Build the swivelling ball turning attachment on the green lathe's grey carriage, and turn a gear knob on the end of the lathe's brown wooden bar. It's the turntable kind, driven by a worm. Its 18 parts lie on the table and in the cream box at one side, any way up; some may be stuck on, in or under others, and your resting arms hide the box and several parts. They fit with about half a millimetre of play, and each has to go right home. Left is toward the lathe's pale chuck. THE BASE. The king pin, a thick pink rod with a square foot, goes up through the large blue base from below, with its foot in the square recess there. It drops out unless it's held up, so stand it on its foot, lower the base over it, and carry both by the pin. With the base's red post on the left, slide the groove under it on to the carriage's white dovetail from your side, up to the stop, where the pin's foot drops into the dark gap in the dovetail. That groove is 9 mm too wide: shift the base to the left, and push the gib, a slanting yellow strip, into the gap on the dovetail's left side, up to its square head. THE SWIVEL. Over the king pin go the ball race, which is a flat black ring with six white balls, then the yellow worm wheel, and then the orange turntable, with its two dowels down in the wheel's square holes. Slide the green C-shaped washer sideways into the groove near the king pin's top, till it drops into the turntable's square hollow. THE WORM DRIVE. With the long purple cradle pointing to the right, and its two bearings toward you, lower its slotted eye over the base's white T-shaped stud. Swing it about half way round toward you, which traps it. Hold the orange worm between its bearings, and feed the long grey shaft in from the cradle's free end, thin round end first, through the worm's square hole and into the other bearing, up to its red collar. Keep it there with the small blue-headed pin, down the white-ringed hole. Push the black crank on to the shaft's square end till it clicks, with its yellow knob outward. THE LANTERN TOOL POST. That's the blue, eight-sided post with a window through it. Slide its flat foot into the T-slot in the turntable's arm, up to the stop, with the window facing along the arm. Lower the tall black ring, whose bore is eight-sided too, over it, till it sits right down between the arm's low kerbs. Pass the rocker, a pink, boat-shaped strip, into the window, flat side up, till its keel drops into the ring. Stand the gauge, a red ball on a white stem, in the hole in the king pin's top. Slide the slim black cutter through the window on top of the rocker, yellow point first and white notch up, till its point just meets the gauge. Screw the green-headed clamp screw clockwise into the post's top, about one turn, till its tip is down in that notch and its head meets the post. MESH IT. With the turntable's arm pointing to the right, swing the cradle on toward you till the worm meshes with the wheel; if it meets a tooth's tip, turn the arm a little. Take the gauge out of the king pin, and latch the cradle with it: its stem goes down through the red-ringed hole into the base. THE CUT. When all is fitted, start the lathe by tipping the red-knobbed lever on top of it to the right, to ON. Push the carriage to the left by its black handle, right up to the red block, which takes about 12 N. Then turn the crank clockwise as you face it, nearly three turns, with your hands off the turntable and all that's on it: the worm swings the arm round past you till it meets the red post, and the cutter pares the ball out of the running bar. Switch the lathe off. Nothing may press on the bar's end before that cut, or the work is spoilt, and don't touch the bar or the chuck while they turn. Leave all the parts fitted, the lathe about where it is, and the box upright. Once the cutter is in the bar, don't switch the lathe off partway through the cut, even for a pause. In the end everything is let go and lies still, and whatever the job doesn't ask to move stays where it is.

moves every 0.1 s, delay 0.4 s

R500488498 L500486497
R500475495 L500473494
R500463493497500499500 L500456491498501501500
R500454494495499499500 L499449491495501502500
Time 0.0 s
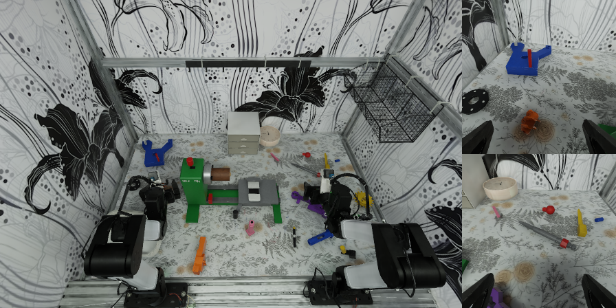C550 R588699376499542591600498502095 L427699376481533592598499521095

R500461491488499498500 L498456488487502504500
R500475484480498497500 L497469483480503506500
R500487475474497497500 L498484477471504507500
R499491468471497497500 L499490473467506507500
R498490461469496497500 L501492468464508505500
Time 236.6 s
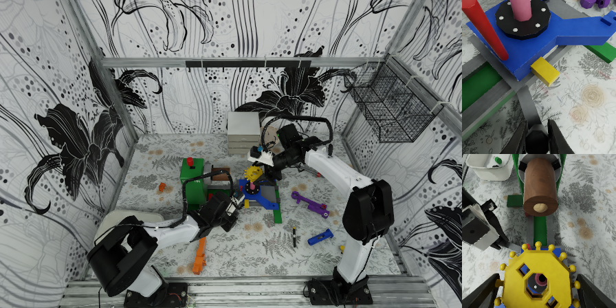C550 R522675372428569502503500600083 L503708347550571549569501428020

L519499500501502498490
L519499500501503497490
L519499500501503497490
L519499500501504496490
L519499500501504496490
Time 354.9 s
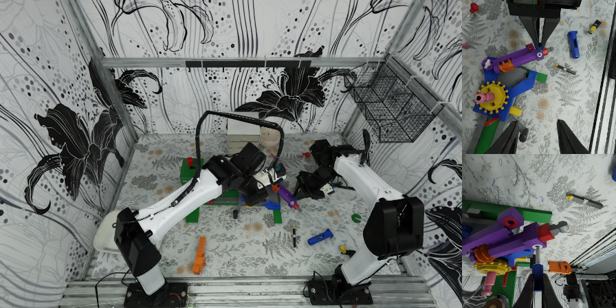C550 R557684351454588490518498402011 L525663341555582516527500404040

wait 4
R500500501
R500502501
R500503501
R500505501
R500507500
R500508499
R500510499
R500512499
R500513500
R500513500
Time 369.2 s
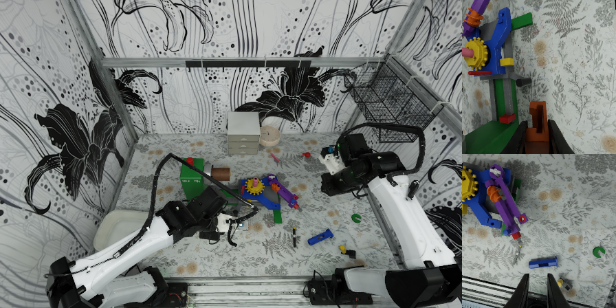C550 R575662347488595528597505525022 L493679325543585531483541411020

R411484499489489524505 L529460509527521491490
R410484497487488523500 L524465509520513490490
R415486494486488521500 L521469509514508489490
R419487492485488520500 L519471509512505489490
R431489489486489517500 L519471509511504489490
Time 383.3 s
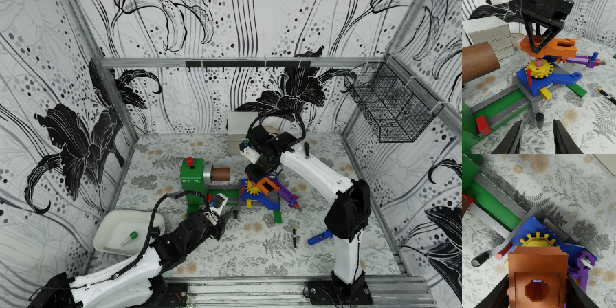C550 R524680372484596522577499564056 L496680337559535572577501436031

R499507500
R499506499
R499506499
R500507499
R499507499
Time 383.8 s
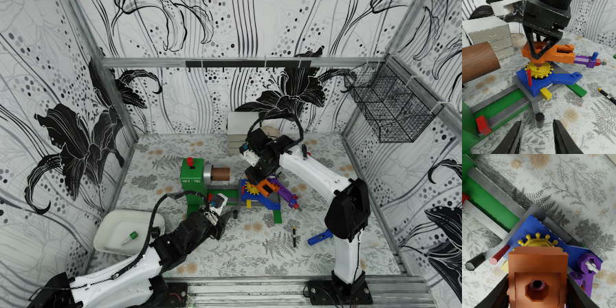C550 R524684372484597521577499564056 L496680337559535572577501436031

R499506499
R499505499
R499504499
R499506498
R499505498
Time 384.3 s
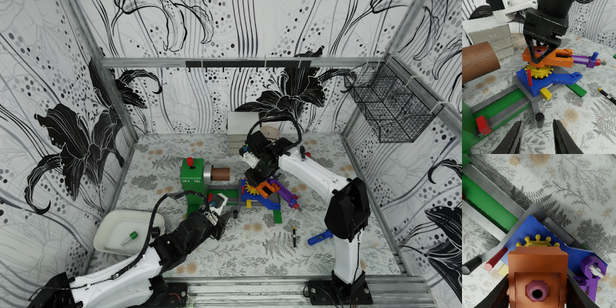C550 R524686372484597521577499564056 L496680337559535572577501436031

R499505498
R499504498
R499503498
R499503498
R499502498
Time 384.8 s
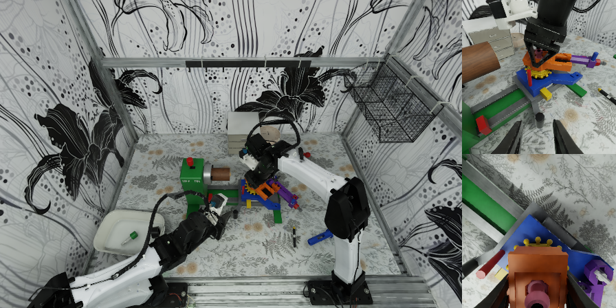C550 R524690372484597520577499564056 L496680337559535572577501436031

R499502498
R499502498
R500502499
R500502499
R501502499
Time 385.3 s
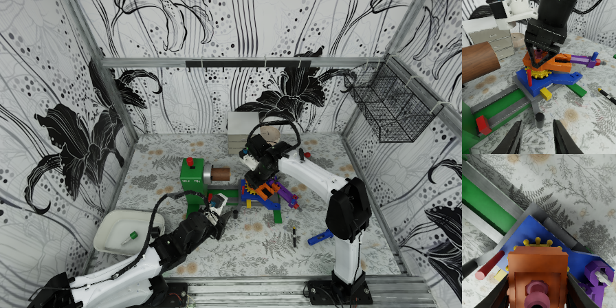C550 R524690372484596521577499564056 L496680337559535572577501436031

R500502499
R501502500
R500502499
R500502499
R501502500
R501502500
R501502500
R500502500
R500502500
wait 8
R500502500499500500514
R500501500499500500511
R500501500499500500509
R500501499
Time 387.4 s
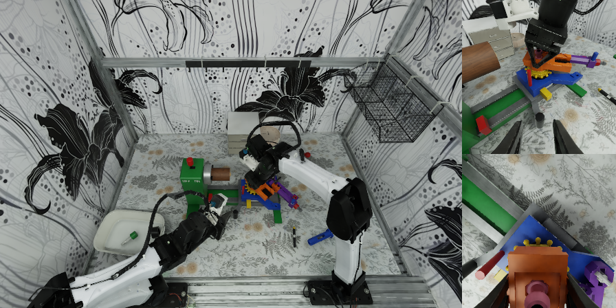C550 R524690372483596522576499565056 L496680337559535572577501436031

hold
hold
R502489496
R504478494
R506468492
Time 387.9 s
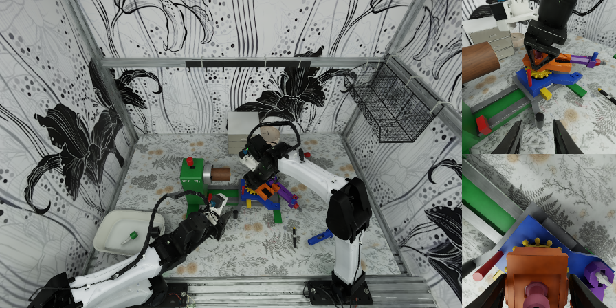C550 R524691373484596522576498565067 L496680337559535572577501436031

R508461489
R508470489
R507479489
R506486491
R505486493
R503485494
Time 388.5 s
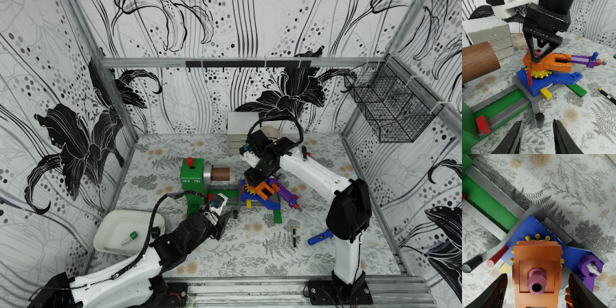C550 R524684372484596522576498565067 L496680337559535572577501436031

R503485495
R502486496502500502500
R501489498
R500495499
hold
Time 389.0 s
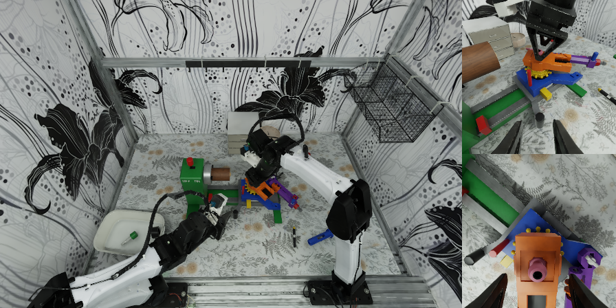C550 R525683370486597520576498565067 L496680337559535572577501436031

R500502500
R499502500
R499502500
R499502500
R500502501
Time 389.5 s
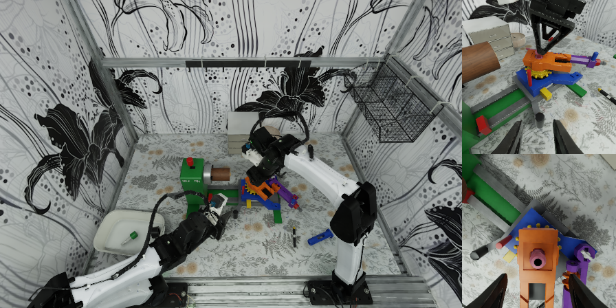C550 R526679370484596522576498565067 L496680337559535572577501436031

R500502501
R500502501
R500502501
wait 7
R515500499499512500500
R530498498498523500500
R552498496497538500500
R567493496498549500500
R577494496499557500490
R580499497499561500490
R581508494499562500494
R581513492499562499500
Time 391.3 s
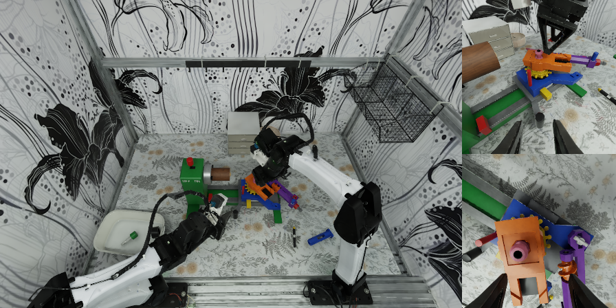C550 R534681369488597520588501548067 L496680337559535572577501436031

R580515488500562499500
R578513487503562499500
R576514483504562498500
R575515480505562497500
R572518477505562496500
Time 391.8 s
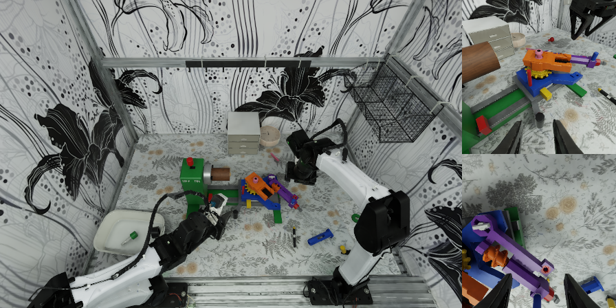C550 R561683368502598519599501483057 L496680337559535572577501436031

R571520474505562495500
R569523472506561493500
R568525471506560492500
R562526474506555491500
R557527478505550491500
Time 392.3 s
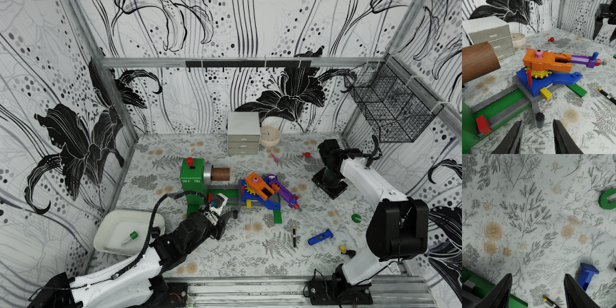C550 R593692361516598510552500415057 L496680337559535572577501436031

R546525483504541491500
R538526484501534492500
R524518488500522493500
R513510490499512494500
R507504492498506495500
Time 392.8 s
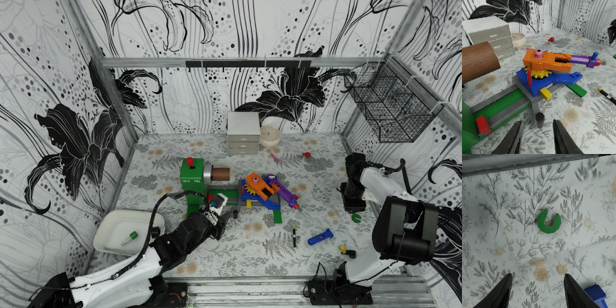C550 R617703352525597500484504401057 L496680337559535572577501436031

R504503491497504496500
R504502490496503496500
R504502490496502496500
R503502491496501497500
R501502493496501498500
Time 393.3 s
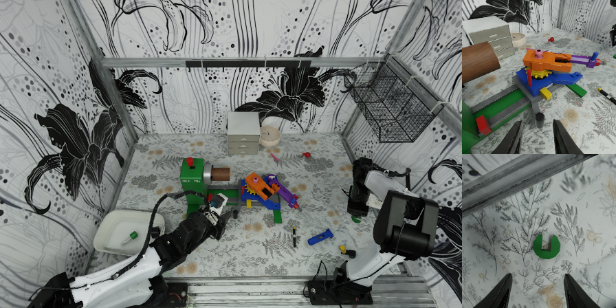C550 R623708351527596498463508407057 L496680337559535572577501436031

R500501495
R499501496
R499501498
R499501499
hold
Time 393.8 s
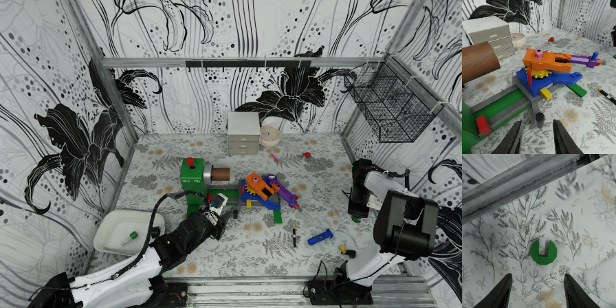C550 R625708350530595495461508408057 L496680337559535572577501436031

hold
hold
hold
hold
hold
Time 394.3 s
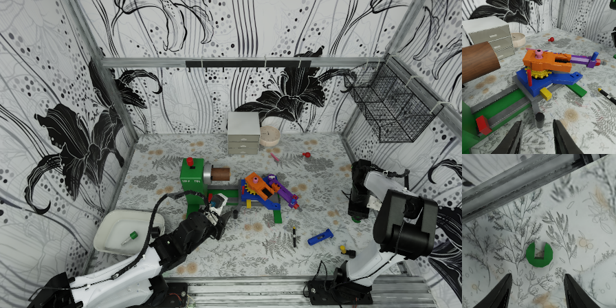C550 R625709349531595493461506408057 L496680337559535572577501436031

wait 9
R502507499500501502500
R504513499499501503500
R505516499499501503500
R505516499499501503500
R503511500
R502510499
R502511499
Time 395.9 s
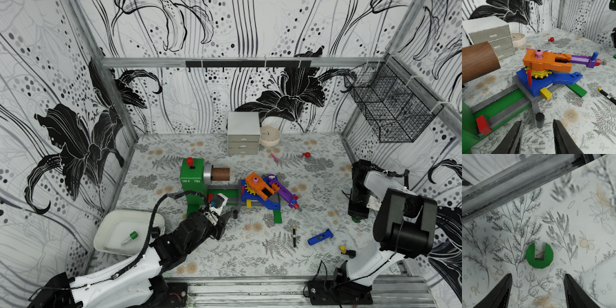C550 R625710349529595492460504408057 L496680337559535572577501436031

R503512498
R502515496
R502515495
R501512496
R500508497
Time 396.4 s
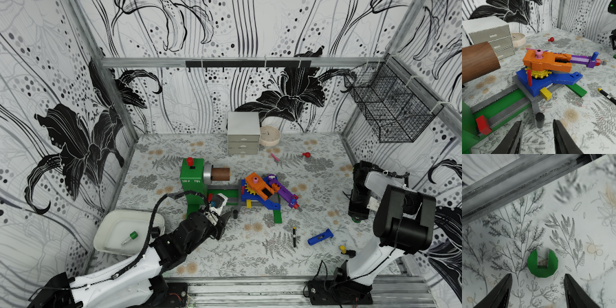C550 R626713349528596491459504409057 L496680337559535572577501436031

R500506497
R499506496
R499506496
R499506495
R499505496
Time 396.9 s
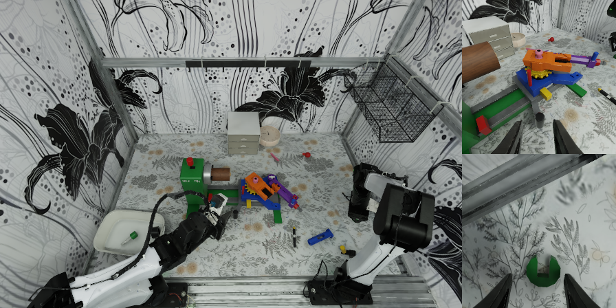C550 R627716349528596491459504409057 L496680337559535572577501436031

R500503498
hold
hold
hold
hold
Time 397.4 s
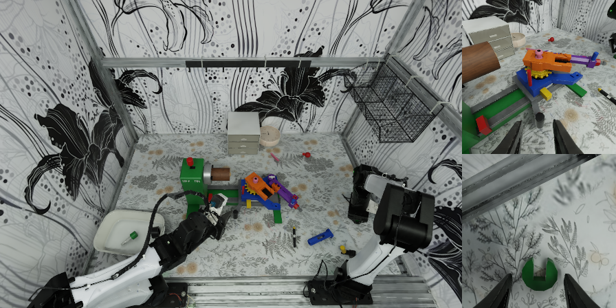C550 R627717348527596491459503409057 L496680337559535572577501436031

hold
R500502499
R500504499
R500505499
R501506500
R501506500
R501506501
R501504501
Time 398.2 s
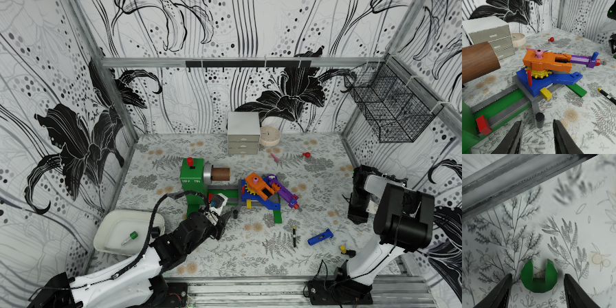C550 R627718348527596491459503409057 L496680337559535572577501436031

R500500500
hold
R500499500
R500498501
R500497501
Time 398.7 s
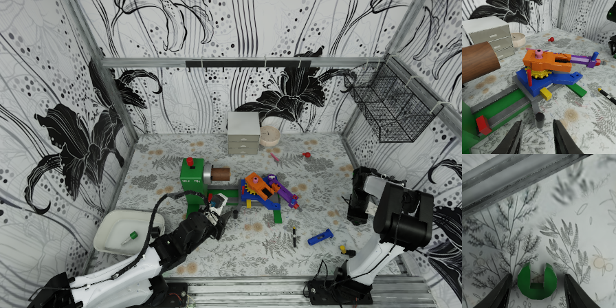C550 R627719348527596491460503409057 L496680337559535572577501436031

R500496501
R499495501
R499494501
R499494501
R499493502
R499493502
R499493502500500500466
R499493502500500500466
R499493502501500500482
R500493503501500499486
R500494503502500499486
R501494503502500499486
R501490503
R501486502
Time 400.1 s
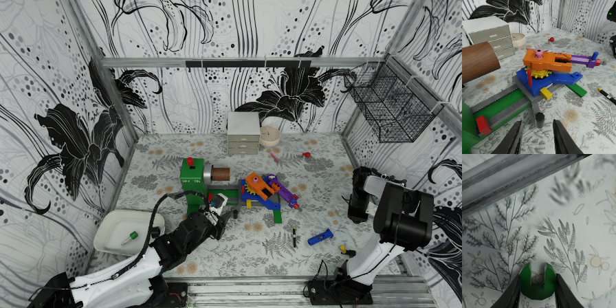C550 R627719347526596490460501409037 L496680337559535572577501436031

R501473502
R500462500
R500470498
R499483496
R497498492497500501490
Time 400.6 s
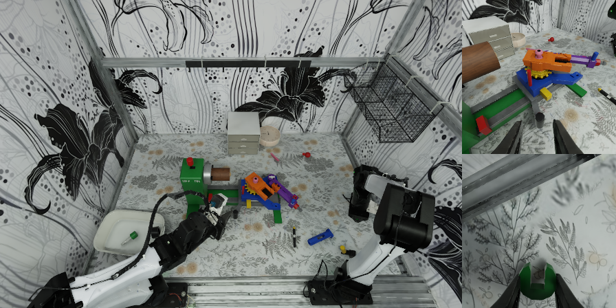C550 R627716348527596491460502409037 L496680337559535572577501436031

R497503493497500501490
R499503496
R499503498
R499503498
R499503498
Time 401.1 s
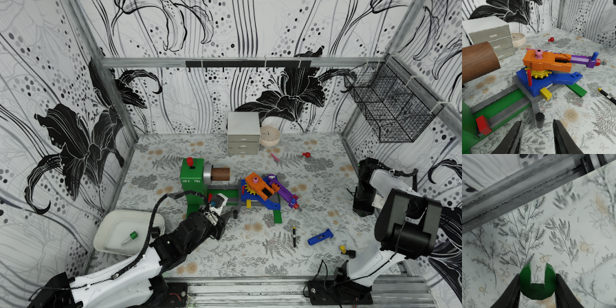C550 R628707349528596492460504409037 L496680337559535572577501436031

R499503498
R499503498
R500502499
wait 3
R486494509499489501490
R472487517499477502490
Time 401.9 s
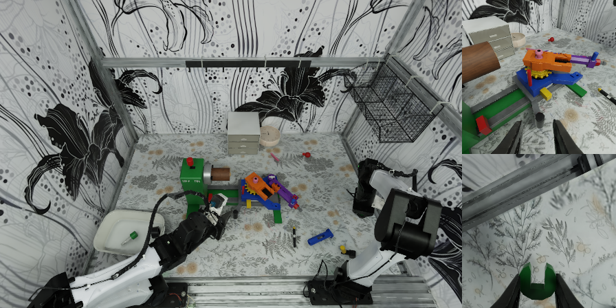C550 R627707348527596491460503409037 L496680337559535572577501436031

R452477526498460504490
R439466531499449505490
R432458530501443505490
R429457525501440505490
R428461518499439504490
R428465514498438503490
R427467512499437502490
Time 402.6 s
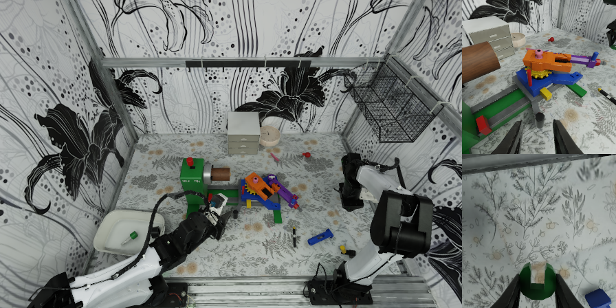C550 R612703355526597499497500400037 L496680337559535572577501436031

R428468511500437502490
R427469511502437502490
R427471512503437502490
R425477512503436501490
R424484513503436500490
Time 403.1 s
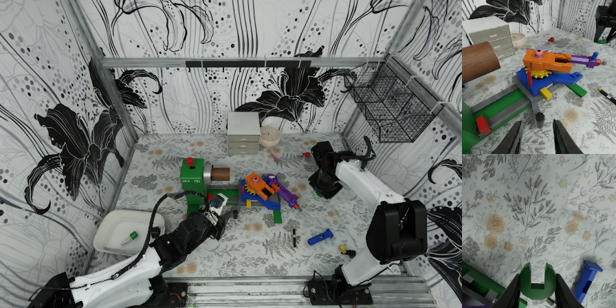C550 R583691361516598514568499426037 L496680337559535572577501436031

R426490512503439500490
R429492510504442500490
R439491507505450501490
R446491505506456502490
R458493504505466502490
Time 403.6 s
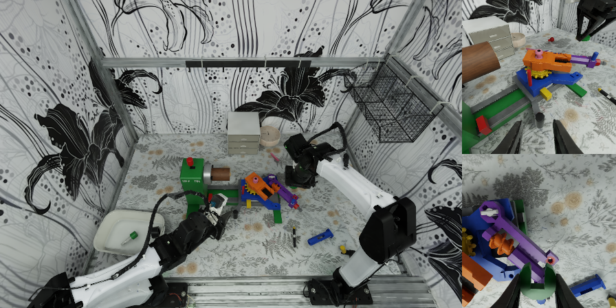C550 R556682364500598522600501495037 L496680337559535572577501436031

R465494505505473502490
R470497506504479503490
R473498505504482503490
R477502506504486504490
R480506507504489504490
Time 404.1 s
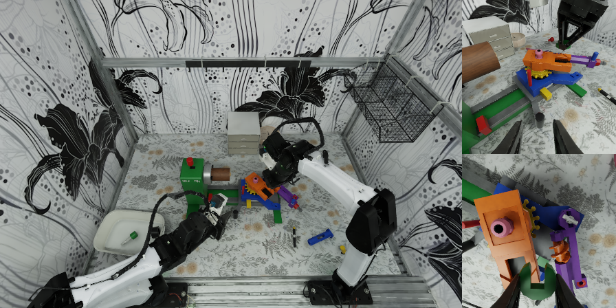C550 R537681365489597521588500548037 L496680337559535572577501436031

R483505507504493505490
R487505506502495504490
R488502505502496504490
R488500505502496504490
R488500505502496504490
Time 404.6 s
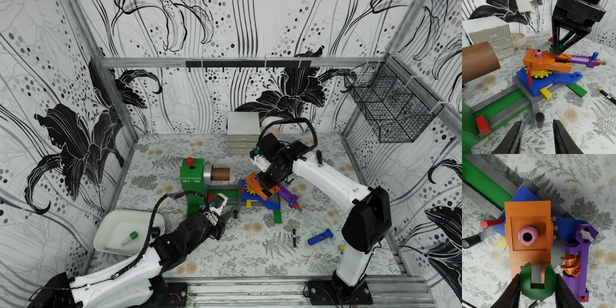C550 R532682365486597521579498561037 L496680337559535572577501436031

R489500504501496503490
R491501503501497503490
R493500502
R496498502
R498499501
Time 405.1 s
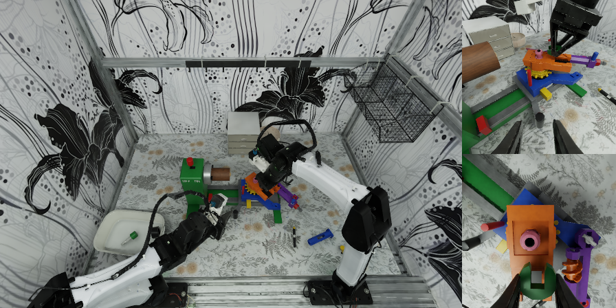C550 R531683365484596521578499563037 L496680337559535572577501436031

hold
hold
hold
hold
R500502500
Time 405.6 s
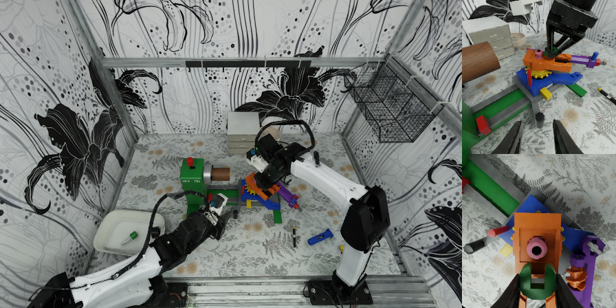C550 R529683366482596521576500565037 L496680337559535572577501436031

R499505500500500501490
R498507500500500502490
R499508500
R500505499
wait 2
R502502499
R502502499
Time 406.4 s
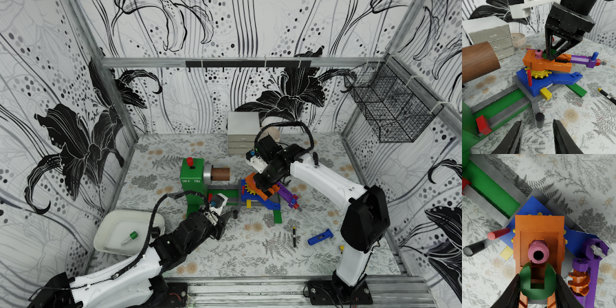C550 R529685366480596522576501565037 L496680337559535572577501436031

R502501499
hold
hold
hold
hold
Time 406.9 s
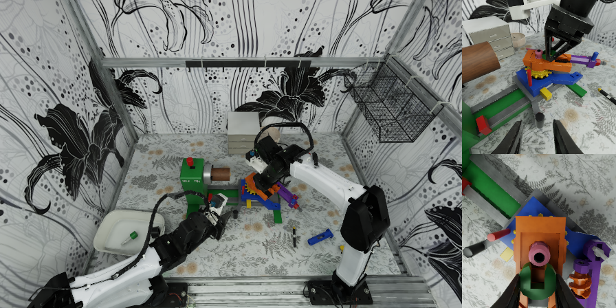C550 R528685366480596522576501565037 L496680337559535572577501436031

hold
hold
R500500500
R500502499
R500503499
R500503500
R500500500
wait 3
R499500502
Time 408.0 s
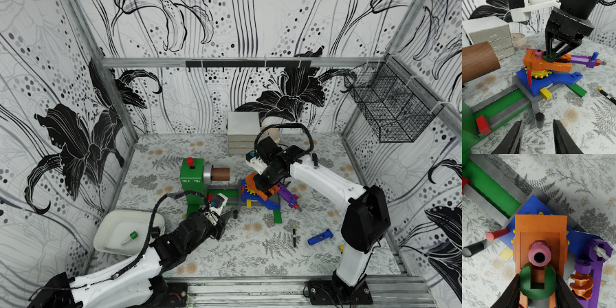C550 R528686366480596521576501565037 L496680337559535572577501436031

R497500504
R495500506
R494500508
R492500510
R492500510
R493501510
R493501509
R493501508
R493501508
R494501507
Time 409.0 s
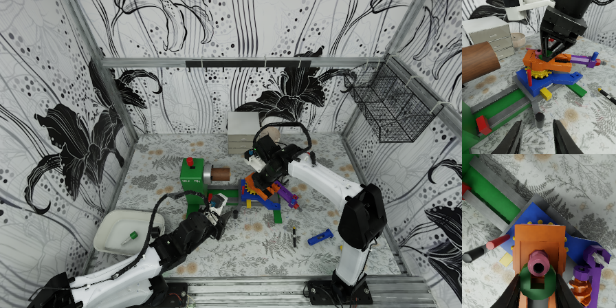C550 R527686368479595522576501565037 L496680337559535572577501436031

R494501507
R495501505
R496501504
R497501502
R497501502
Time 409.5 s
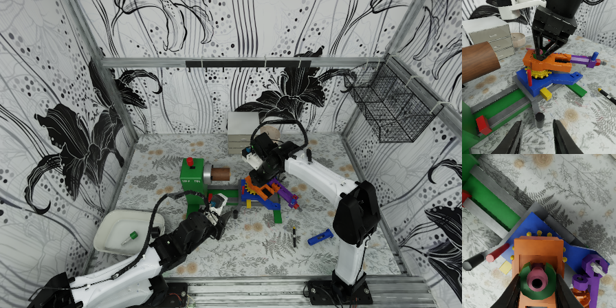C550 R525686371479595522576501565037 L496680337559535572577501436031

R497501502
R497501502
R498501502
R498501502
R498501502
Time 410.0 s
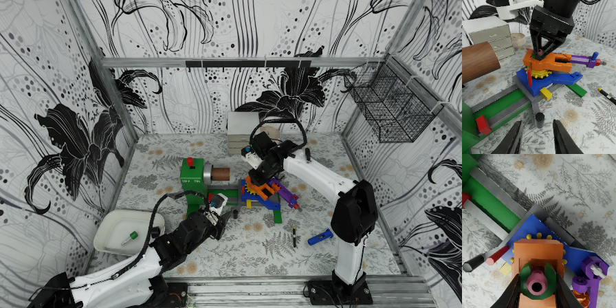C550 R524686372479595522576501565037 L496680337559535572577501436031

R498500502
R498500502
R498500502
R498500502
R498500502
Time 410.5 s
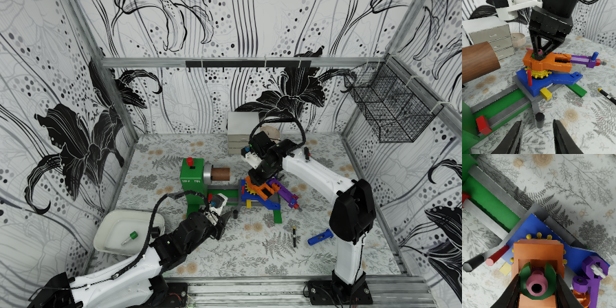C550 R524686372480596521576502565037 L496680337559535572577501436031

R498500502
R498500502
R499500502
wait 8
R501500501
R500501500
hold
R499501499
R498501499
R498502500
R498501501
R498501502
R499501502
R499501502
R499501501
hold
hold
hold
hold
R500500500
hold
hold
hold
hold
hold
hold
hold
R500500500500500500514
hold
hold
R506503492496500497491
R508504488495500496491
R508504488494500496494
R508504489495500496500
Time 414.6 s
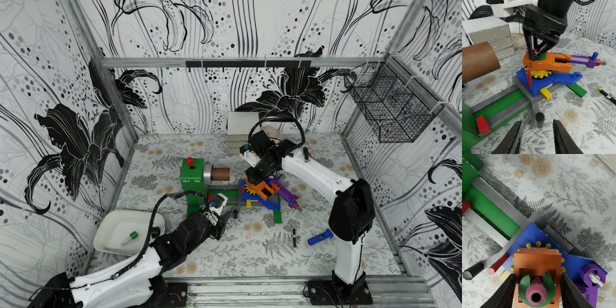C550 R522686374477594525576501565050 L496680337559535572577501436031

R506503491496500497500
R504501495
R504493496
R505486494
R507479493
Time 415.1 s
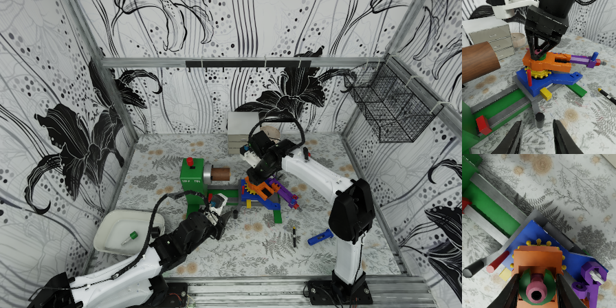C550 R523686373479595523576501565041 L496680337559535572577501436031

R506472495
R503475498
R502479500503500502500
R501484501503500502500
R500484502504500503500
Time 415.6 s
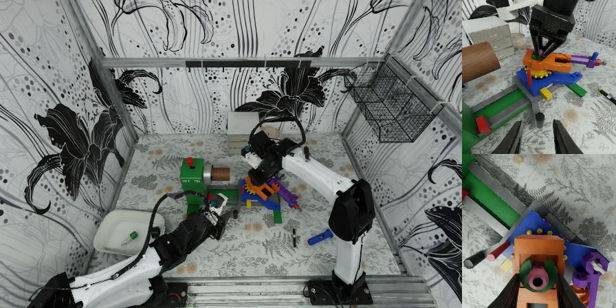C550 R525685371482596519576502565041 L496680337559535572577501436031

R499484504504500503500
R499484504505500503500
R499484504505500503500
R500487503504500503500
R500490503503500502500
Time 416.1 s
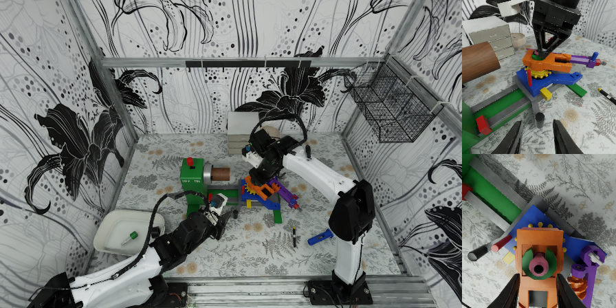C550 R526683369483597517576502565041 L496680337559535572577501436031

R499495503
R498499503
R499502502
R499502501
R499502501
